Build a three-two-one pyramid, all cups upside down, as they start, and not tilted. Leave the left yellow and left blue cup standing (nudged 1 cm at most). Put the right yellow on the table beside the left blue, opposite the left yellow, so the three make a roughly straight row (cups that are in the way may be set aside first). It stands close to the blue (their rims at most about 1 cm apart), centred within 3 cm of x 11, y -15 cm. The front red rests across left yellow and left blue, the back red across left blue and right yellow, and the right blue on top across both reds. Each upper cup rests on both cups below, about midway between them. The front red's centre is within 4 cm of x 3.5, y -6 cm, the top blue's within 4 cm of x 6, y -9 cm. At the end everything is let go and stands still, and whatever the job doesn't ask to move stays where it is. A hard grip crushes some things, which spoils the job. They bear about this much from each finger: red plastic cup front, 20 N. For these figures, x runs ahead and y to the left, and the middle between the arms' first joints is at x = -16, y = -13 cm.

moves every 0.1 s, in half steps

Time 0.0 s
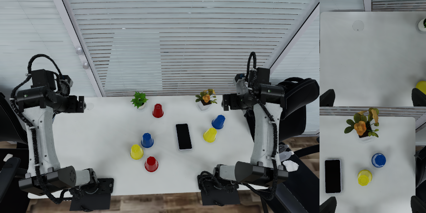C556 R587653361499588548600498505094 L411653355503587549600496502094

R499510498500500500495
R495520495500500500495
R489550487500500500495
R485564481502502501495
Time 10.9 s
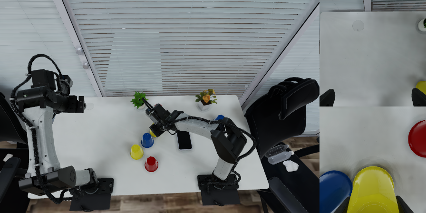C556 R500712359469590532571500571054 L411653355503587549600496502094

R513524491497500495514
R513522491497500495510
R513522489497500495505
R513522489495500495500
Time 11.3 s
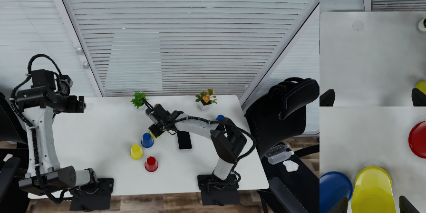C556 R499712359468589532571500571065 L411653355503587549600496502094

R514522487495500495500
R514522487495500495500
R514522487495500495500
R516510488495500495500
R516500488495500495500
R515466485495496495500
R514434481495490495500
R509392467497480495511
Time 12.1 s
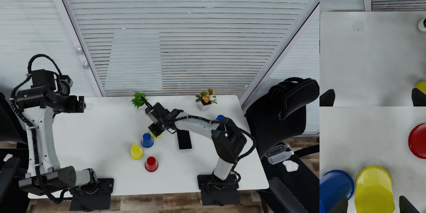C556 R499708359469590530569500573067 L411653355503587549600496502094

R512366451499472498511
R514374423497464497506
R517398399495462495500
R517450370493458490500
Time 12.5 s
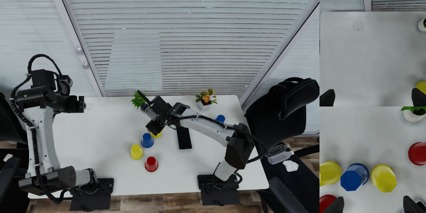C556 R496690353461588528558499582075 L411653355503587549600496502094

R515486352493456488500
R514518344495456490500
R519544341495456490500
R519560362495466490500
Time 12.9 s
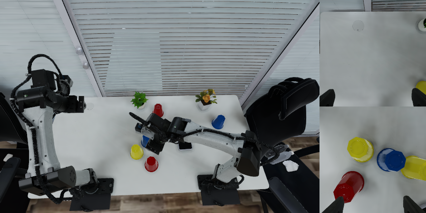C556 R494691325460590514532499595075 L411653355503587549600496502094

R507558388497474497500
R503552424499486502500
R502548449
R502534478502504507500
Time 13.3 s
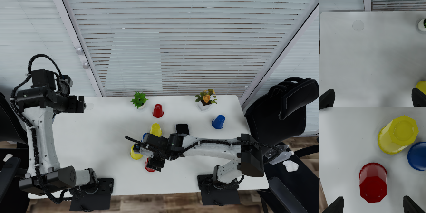C556 R494701311461592507518500598075 L411653355503587549600496502094

R504524493502508507500
R505510504502510507500
R509504505503510505500
R511502505501510502500
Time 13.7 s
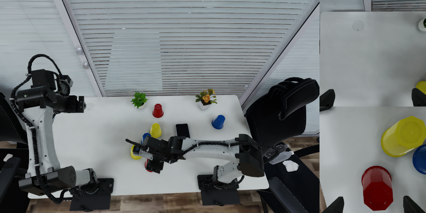C556 R493703310458591507519501598075 L411653355503587549600496502094

R515502504502508501500
R517502505502508499500
R517504505502508499500
R517502505502508499500
R517504505502508499500
R517504505502508499500
R517502505502508499500
R517504505502508499500
R519504506502508499500
R517502505502508499500
R519504506502508499500
R519504506502508499500
R520504504502508499500
R520504504502508499500
R519504506502508499500
R519504506502508499500
R519504506502508499500
R519504506502508499500
R519504506502508499500
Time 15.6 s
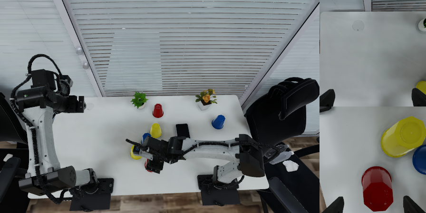C556 R493704310458591508520500598075 L411653355503587549600496502094

R515500504502508499500
R509498505
R506498502
R506500500
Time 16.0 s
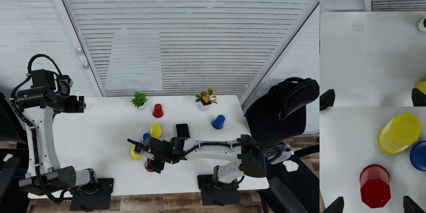C556 R494703311458590510522500597075 L411653355503587549600496502094

R504502499
R504502499
R506512502
R505522504
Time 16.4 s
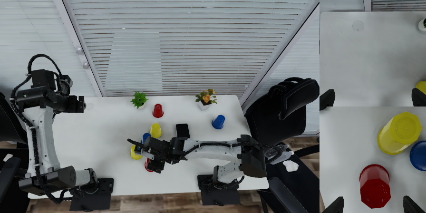C556 R494704311459590510523500597075 L411653355503587549600496502094

R505542504
R501556504
R498560506500500500495
R494558507500500500495
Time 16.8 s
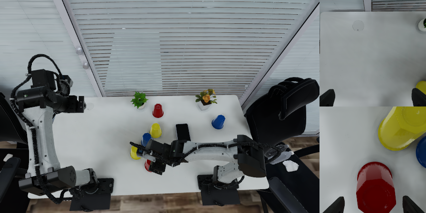C556 R496711310459591510523500597072 L411653355503587549600496502094

R492546506500498500495
R493536504
R493524504500498500495
R495518503498498499495
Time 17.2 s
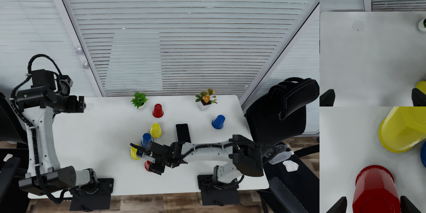C556 R495714311457590510523500597067 L411653355503587549600496502094

R499518502499498498495
R502518501497498495495
R504520499498498493495
R504520499498498493495
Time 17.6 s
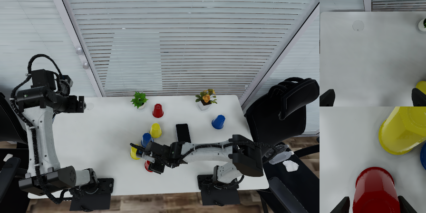C556 R494714311456589510523500597060 L411653355503587549600496502094

R504518499498498493495
R504518501497498495495
R504518501497498495495
R504518499497498495500
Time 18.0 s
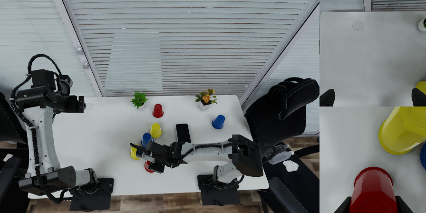C556 R494714311456589510523500597053 L411653355503587549600496502094

R504518499498498493500
R506518500498498493500
R504518499497498495500
R504514499498498493495
R504510499498498493495
R504496499498498493495
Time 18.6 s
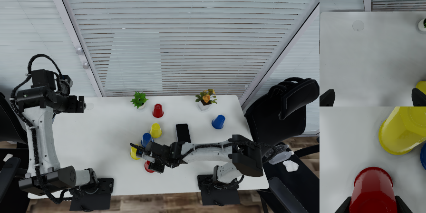C556 R494714311456589510523500597052 L411653355503587549600496502094

R506484502498498493508
R503442505497502495500
R500404508499506496500
R490360522499512498500
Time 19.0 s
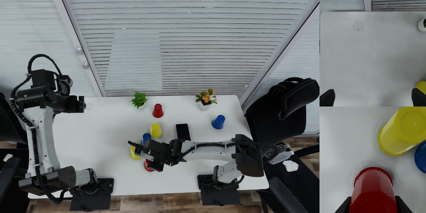C556 R492706311457590511523500597052 L411653355503587549600496502094

R490342535499520498500
R489370559498522493500
R493412577496524486500
R486476592494522477500
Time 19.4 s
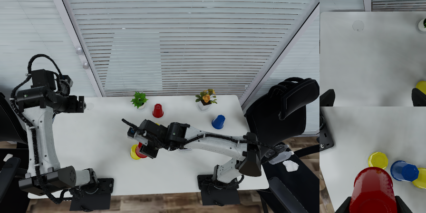C556 R485681321451586517533500594052 L411653355503587549600496502094

R476516597493518475500
R479548579493512479500
R485558560496506486500
R493554531496500491500
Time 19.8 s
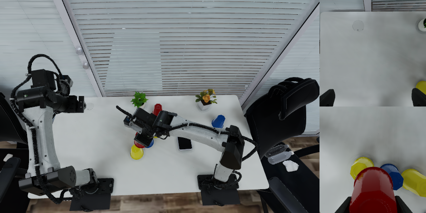C556 R481686333460590518542500591052 L411653355503587549600496502094

R491544518
R492536512
R495532509499496496500
R495526509499496496500
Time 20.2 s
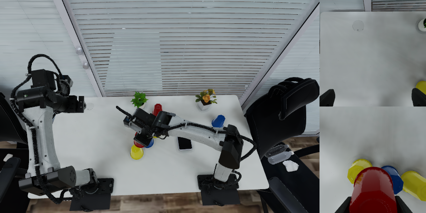C556 R481688334460590519542500591052 L411653355503587549600496502094

R498524508497496495500
R498524508497496495500
R500526506497496495500
R500526506497496495500
R500526506497496495500
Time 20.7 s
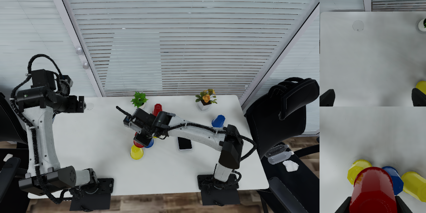C556 R481688334460590519542500591052 L411653355503587549600496502094

R500522506497496495500
R500522508497496495500
R500522508497496495500
R500522508497496495500
R500522506497496495500
R498522506497496495500
R499520504497496495500
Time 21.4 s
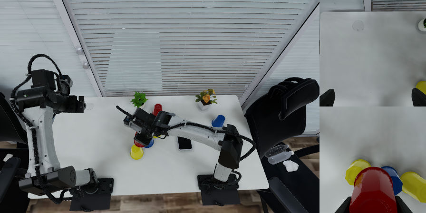C556 R481689335460590519542499591052 L411653355503587549600496502094

R497516503
R498514501
R499514502
R499512502
R499512502
R499512502
R499512502
R498512501
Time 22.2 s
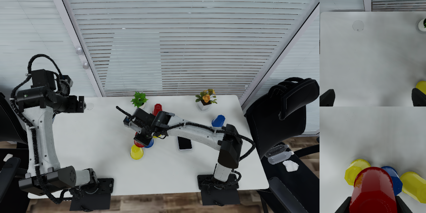C556 R481689335461590519541499591052 L411653355503587549600496502094

R498512501
R498508499
hold
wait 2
R496506499
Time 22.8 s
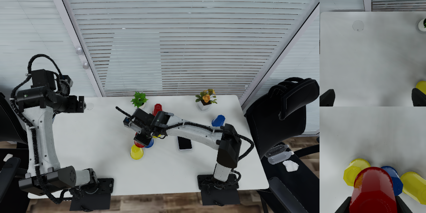C556 R481691335462591518541499591052 L411653355503587549600496502094

R496510499
R496516501
R496522501
R498522499
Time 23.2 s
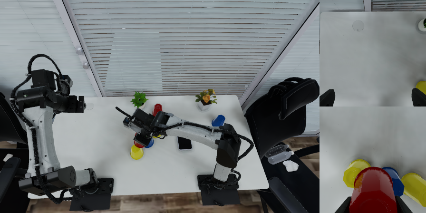C556 R480691336461590518541500591052 L411653355503587549600496502094

R498520499
R498514499500500500514
R498510499500500500512
R501508498500500500507
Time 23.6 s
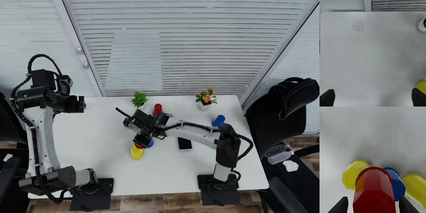C556 R480693336461590518541500591065 L411653355503587549600496502094

R501508498
R501508498
R501506498
R501492498
R502480499
R503444503500504500500
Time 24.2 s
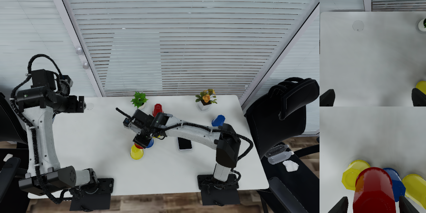C556 R480693336461590518541500591065 L411653355503587549600496502094

R505408505501508502500
R515402527501514502500
R534422547500520500500
R561472584499530498511
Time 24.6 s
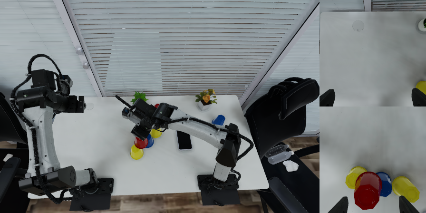C556 R480678342457587522545499589067 L411653355503587549600496502094

R573506608500536500511
R576536628501542502506
R572552635506544508500
R560550640511542513500
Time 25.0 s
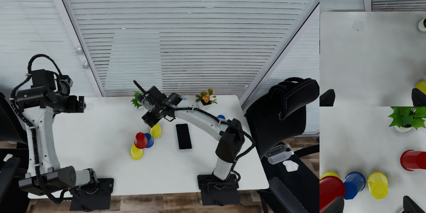C556 R494685363464588531564499577075 L411653355503587549600496502094

R551548648516542517500
R540548643516536515500
R537560633515532513500
R523564600512522510500
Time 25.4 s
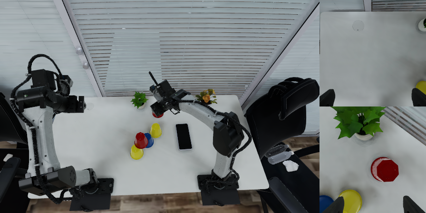C556 R502693382466585541576499565075 L411653355503587549600496502094

R514564573510514509500
R501546542509506507500
R493532523507502506500
R490514514507500504500
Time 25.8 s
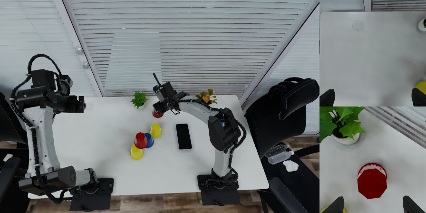C556 R505703390467583545580499560075 L411653355503587549600496502094

R491506508505500504500
R492504506
R495506503
R498508501
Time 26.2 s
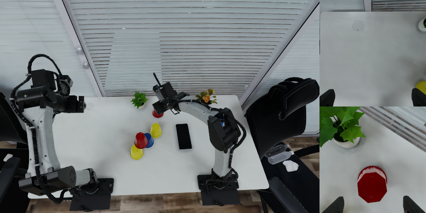C556 R504703391466582546580499560075 L411653355503587549600496502094

R498508501
R498508499
R498508499
R498508499
R498508499
R498508499
R498508499
R498506499
R498504499
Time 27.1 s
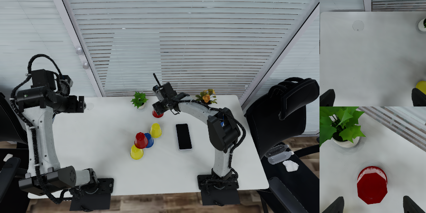C556 R504703391466582546580499560075 L411653355503587549600496502094

hold
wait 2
R495508505
R488514511
R488536513
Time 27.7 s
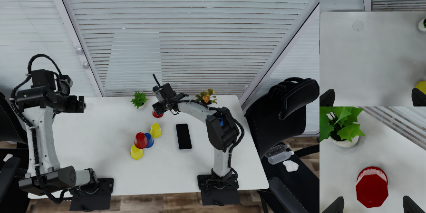C556 R504706391467583545580499560075 L411653355503587549600496502094

R487548515
R490544514503502503495
R493544510503502503495
R493530509503502503495
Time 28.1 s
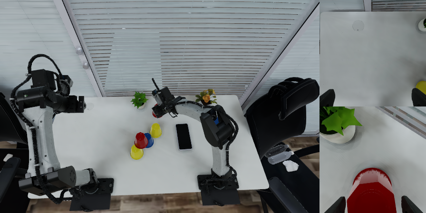C556 R503714392467583544580499560071 L411653355503587549600496502094

R493516509
R493502509505502504495
R496496507503502503495
R497496503501502502495
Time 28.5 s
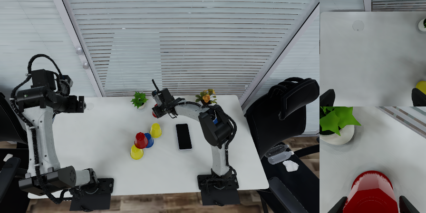C556 R503717393466582546580499560064 L411653355503587549600496502094

R499498502502502501495
R499498502500502500495
R499498502500502500495
R500498500500502500495
